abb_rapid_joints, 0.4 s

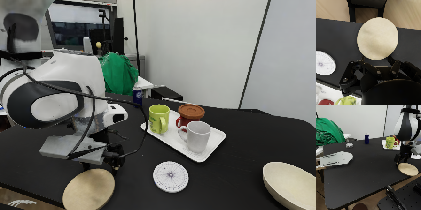R joints -11 31 11 -160 27 193 -30, 326 -37 4, 0 0 -100, -2 100 0, 88. Camera 33 -261 392, 89 17 -43, 20 -98 3
MoveAbsJ [-11.4,30.6,10.7,-159.9,26.8,192.5,-29.8], vmax, fine, tool0;
g_MoveTo 88.0;

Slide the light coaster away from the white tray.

MoveAbsJ [-16.1,30.9,13.5,-163.2,24.8,196.5,-29.9], vmax, fine, tool0;
g_MoveTo 88.2;
